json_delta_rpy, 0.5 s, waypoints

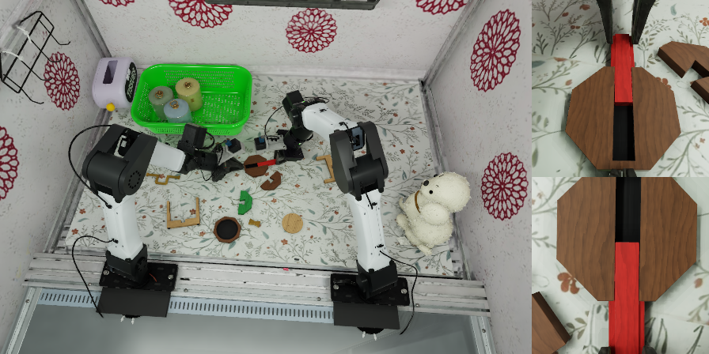R 385 -50 20, -11 41 -91, 96 27 1, 19. L 354 68 15, 21 -81 -55, -97 -26 1, 4. Camera -164 -44 912, 48 3 -88, 6 -100 0

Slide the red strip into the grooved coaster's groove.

{"right": {"position": {"x": -5.7, "y": 21.5, "z": 4.0}, "rotation": {"roll": 0.9, "pitch": -0.5, "yaw": -0.9}, "grip": 0.19}, "left": {"grip": 0.03}}
